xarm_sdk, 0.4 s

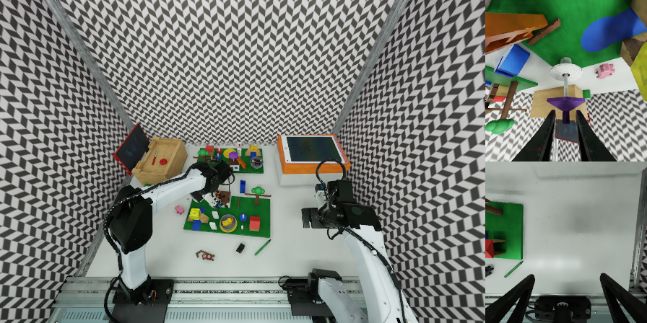R 208 -321 155, 35 0 -94, 0 -100 0, 90. L 359 157 108, 35 50 -79, -81 58 1, 28. Camera -47 -54 795, 64 1 -77, 0 -100 -1
right.set_servo_cartesian([207.8, -320.8, 155.1, 179.8, -20.6, 0.1])
right.set_gripper_position(839)
left.set_servo_cartesian([358.5, 157.0, 108.1, 179.4, 38.1, -126.0])
left.set_gripper_position(260)

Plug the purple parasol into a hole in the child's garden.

right.set_servo_cartesian([207.7, -320.8, 155.0, 179.8, -20.5, 0.1])
left.set_servo_cartesian([358.6, 157.4, 109.3, 179.8, 38.5, -125.5])
left.set_gripper_position(0)
